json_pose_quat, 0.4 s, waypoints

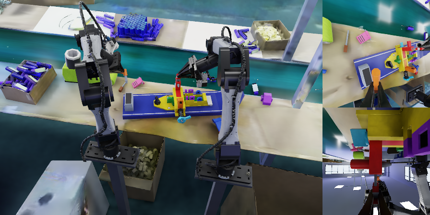R 355 6 141, -21 85 -48, -97 -24 -1, 9. L 282 243 189, 40 -42 -81, 1 -89 46, 7. Camera -579 -89 970, 66 12 -74, 19 -98 0
{"right": {"position": [0.355, 0.006, 0.141], "rotation": [0.320, -0.679, 0.526, 0.399], "gripper": 0.009}, "left": {"position": [0.282, 0.243, 0.189], "rotation": [0.230, 0.951, 0.052, 0.200], "gripper": 0.007}}

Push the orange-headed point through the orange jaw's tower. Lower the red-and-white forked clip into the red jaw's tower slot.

{"right": {"position": [0.357, 0.003, 0.118], "rotation": [0.304, -0.682, 0.535, 0.395], "gripper": 0.000}, "left": {"gripper": 0.000}}
